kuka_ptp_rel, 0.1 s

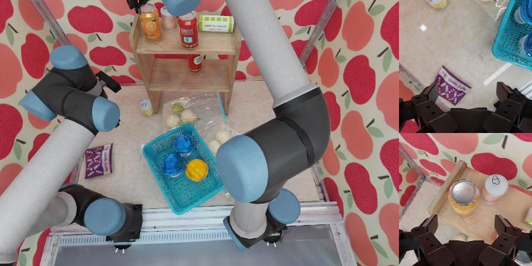R joints -156 -77 53 -97 -90 1, 557 93 575, 46 20 -87, 39 -92 -1, 85. L joints -204 -116 116 -89 -89 18, 334 305 300, -2 2 -100, -67 -74 -1, 85. Camera -104 -21 967, 47 -1 -88, -6 -100 -1

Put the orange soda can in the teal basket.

R: PTP_REL {A1 0.00, A2 -0.02, A3 0.06, A4 -0.01, A5 0.01, A6 0.02}
R: GRIP(84.7)
